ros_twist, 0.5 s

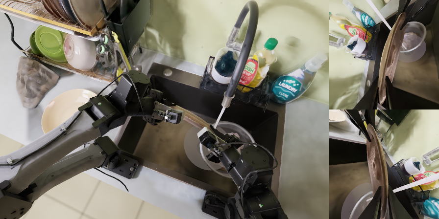R 199 -69 353, 69 63 -35, 69 -44 57, 14. L 220 76 373, 54 -62 -58, -79 -11 -61, 15. Camera -38 4 907, 41 16 -90, 37 -93 1

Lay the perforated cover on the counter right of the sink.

right_twist: {linear: {x: -0.002, y: 0.000, z: -0.001}, angular: {x: 0.00, y: 0.01, z: 0.00}}
right_gripper: {position: 0.000}
left_twist: {linear: {x: 0.000, y: 0.000, z: -0.001}, angular: {x: 0.00, y: -0.01, z: 0.00}}
left_gripper: {position: 0.000}
